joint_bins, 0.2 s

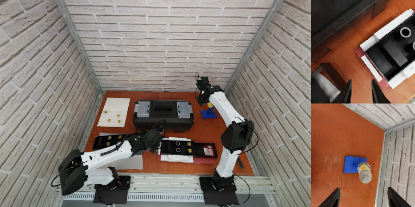R joints 12 111 109 -60 30 -14, 473 -290 222, 49 -40 -77, 17 -83 54, 67. L joints -56 72 46 -32 -11 -14, 201 62 123, 45 -33 -83, -62 -79 -2, 29. Camera -118 60 895, 63 0 -78, 1 -100 1

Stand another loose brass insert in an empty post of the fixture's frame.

128 128 128 128 128 128 181 142 111 117 127 131 136 81
